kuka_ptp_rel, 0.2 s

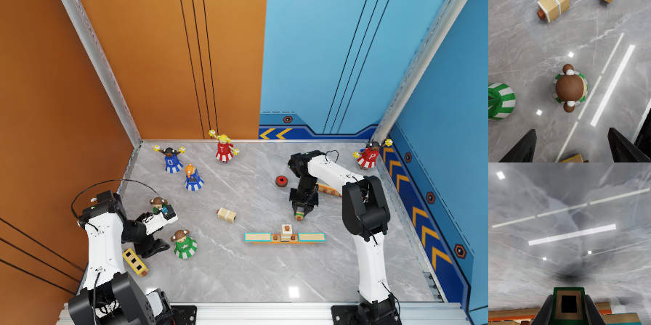R joints 21 129 103 -77 -8 33, 342 -151 31, -27 5 -96, -23 -97 1, 30. L joints 28 70 55 -75 30 89, 200 316 135, 22 -45 -87, -87 -49 3, 71. Camera -122 63 883, 64 0 -77, 0 -100 0

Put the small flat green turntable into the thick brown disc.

R: PTP_REL {A1 -0.63, A2 -1.15, A3 -0.63, A4 5.43, A5 -2.55, A6 -3.56}
R: GRIP(0.0)
L: GRIP(71.4)
